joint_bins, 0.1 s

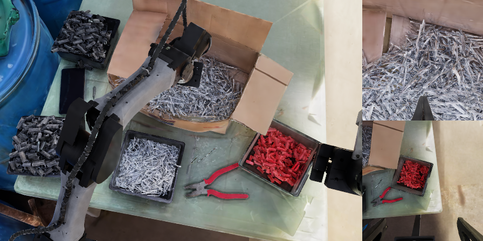R joints -13 77 98 -84 -5 -11, 273 -276 316, 45 -1 -89, -1 -100 0, 93. L joints -20 129 110 -46 -10 -21, 513 74 90, 43 3 -90, 5 -100 0, 2. Camera 51 -32 896, 37 9 -92, 24 -97 0

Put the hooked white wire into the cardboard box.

128 128 128 128 128 128 255 128 128 128 128 128 128 0
